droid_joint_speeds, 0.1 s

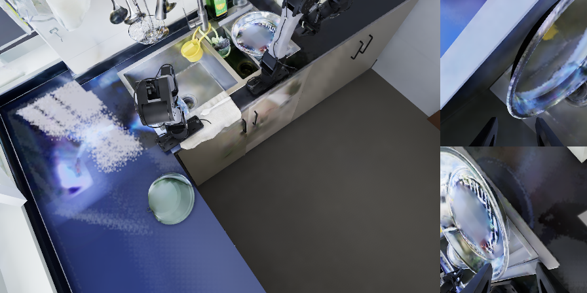R joints -88 105 70 -77 -26 -43, 89 -465 72, 43 35 -83, -62 -55 -56, 51. L joints -27 64 15 -36 -19 -68, 145 226 -17, 22 26 -94, 69 -73 -4, 43. Camera -511 305 1006, 34 -16 -93, -57 -82 -6

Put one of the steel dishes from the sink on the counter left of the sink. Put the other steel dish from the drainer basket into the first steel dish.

[-0.01, -0.01, -0.01, 0.00, -0.01, -0.01, 0.46, -0.03, 0.00, 0.01, 0.01, -0.02, -0.03, 0.54]
